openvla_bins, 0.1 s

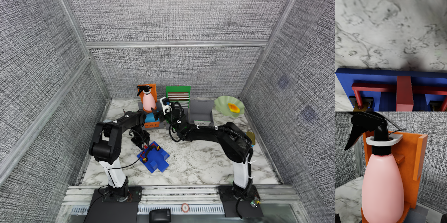R -50 -35 834, -58 -62 53, 81 -46 35, 92. L -147 220 876, 19 79 58, 71 -52 48, 40. Camera 856, -2 -66 -75

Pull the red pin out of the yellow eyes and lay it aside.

128 128 128 128 128 128 255 129 130 130 128 127 127 109
